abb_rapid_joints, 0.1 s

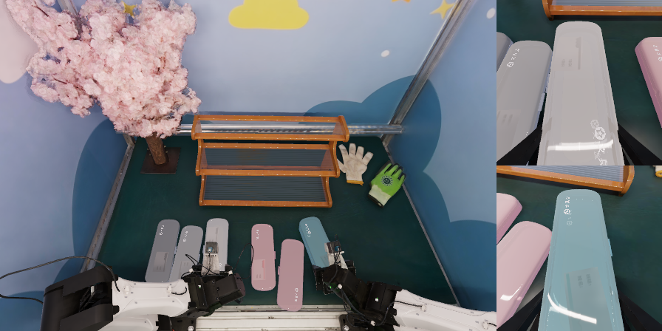R joints 59 42 6 -15 32 36, 170 -192 18, 71 15 -69, 21 -98 0, 71. L joints -72 69 17 -19 -42 -63, 166 163 19, 72 -2 -70, -3 -100 1, 71. Camera -117 72 877, 63 -2 -78, -1 -100 2
T_ROB_R: MoveAbsJ [58.6,42.3,5.7,-15.3,31.5,36.1], vmax, fine, tool0;
T_ROB_R: g_MoveTo 70.9;
T_ROB_L: MoveAbsJ [-72.0,69.0,17.1,-18.6,-42.1,-63.1], vmax, fine, tool0;
T_ROB_L: g_MoveTo 71.0;

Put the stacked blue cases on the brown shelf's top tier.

T_ROB_R: MoveAbsJ [58.6,42.1,5.7,-15.5,31.5,36.1], vmax, fine, tool0;
T_ROB_R: g_MoveTo 30.5;
T_ROB_L: g_MoveTo 30.8;
